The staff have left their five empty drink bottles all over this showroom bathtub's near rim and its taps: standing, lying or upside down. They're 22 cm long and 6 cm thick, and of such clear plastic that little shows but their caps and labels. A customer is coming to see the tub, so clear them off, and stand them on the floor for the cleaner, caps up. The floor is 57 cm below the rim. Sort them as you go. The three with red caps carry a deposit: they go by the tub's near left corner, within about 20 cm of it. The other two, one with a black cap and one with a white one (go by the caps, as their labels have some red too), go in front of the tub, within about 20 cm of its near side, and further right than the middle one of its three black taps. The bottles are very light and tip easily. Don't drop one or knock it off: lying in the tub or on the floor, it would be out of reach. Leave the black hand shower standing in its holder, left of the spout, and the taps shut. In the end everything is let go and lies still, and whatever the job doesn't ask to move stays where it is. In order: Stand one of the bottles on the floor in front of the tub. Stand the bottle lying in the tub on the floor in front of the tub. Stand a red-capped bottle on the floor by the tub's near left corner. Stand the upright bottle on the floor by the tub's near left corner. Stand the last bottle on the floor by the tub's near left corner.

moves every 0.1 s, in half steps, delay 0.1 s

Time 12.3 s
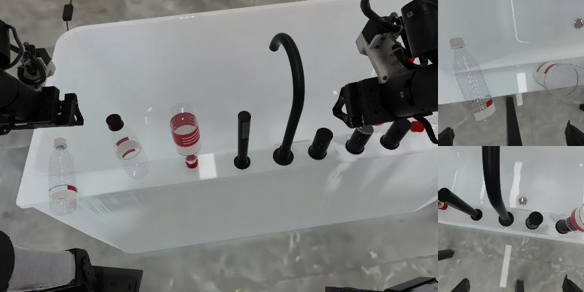C557 R554604333479581555596506527074 L415623343503594535600496502092

R444506508503494502500 L480520491498490503500
R434504508505492503500 L478526493498490503500
R417504509505488503500 L476534489493488503500
R441506508503492502500 L480520491496490502500
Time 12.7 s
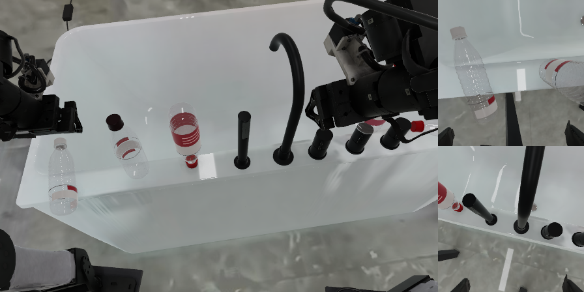C557 R541605334473579555593507536074 L413629342502595530600496507092

R441504508504492501500 L478520493498490503500
R433498510508492503500 L477528494496490502500
R415498508508488503500 L476536489493488503500
R439496507505492503500 L480526491496490502500
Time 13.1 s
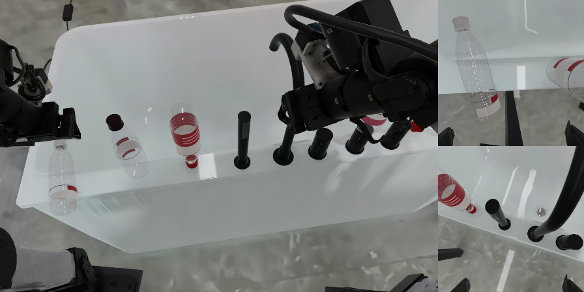C557 R530607335468578554590506544074 L410633340501596527599496512092

R438490509508492506500 L480526491494490501500
R429480512513492506500 L478530493493490503500
R411482510514488507500 L477538491492488502500
R436484509510492507500 L480530494493490503500
